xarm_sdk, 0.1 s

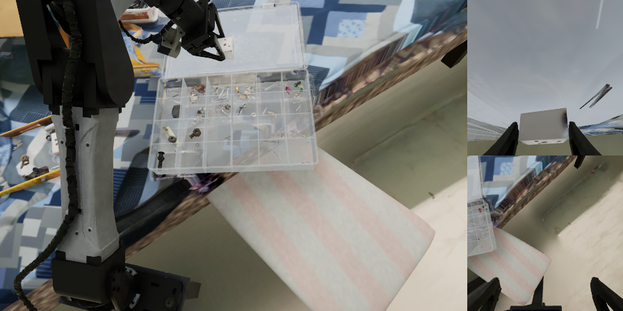R 278 -273 325, 47 0 -88, -1 -100 -1, 93. L 518 176 45, 12 -46 -88, 98 21 3, 54. Camera 54 -6 559, 37 17 -91, 20 -97 -10
right.set_servo_cartesian([278.2, -273.0, 325.2, -179.5, -28.1, -0.6])
right.set_gripper_position(850)
left.set_servo_cartesian([518.1, 176.2, 45.1, 178.3, 28.7, 101.2])
left.set_gripper_position(490)

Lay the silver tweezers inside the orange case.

right.set_servo_cartesian([278.2, -272.9, 325.2, -179.5, -28.1, -0.6])
left.set_servo_cartesian([514.3, 190.8, 64.1, 176.4, 28.5, 96.9])
left.set_gripper_position(502)
